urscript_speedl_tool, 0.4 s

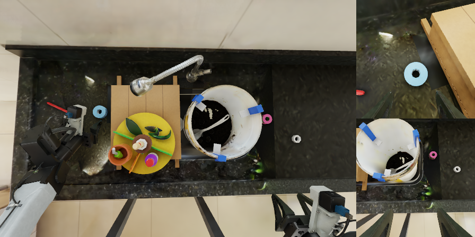R 312 431 -168, 0 82 57, 100 0 0, 68. L -277 633 43, 21 72 67, 96 -1 -29, 65. Camera 692, 6 99 8, 100 -6 0

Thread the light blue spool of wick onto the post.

speedl(in_tool([0.000, 0.000, 0.000, 0.00, 0.00, 0.00]), a=5) # right
rq_move(68) # right
speedl(in_tool([0.001, 0.006, 0.007, 0.02, 0.00, 0.00]), a=5) # left
rq_move(74) # left
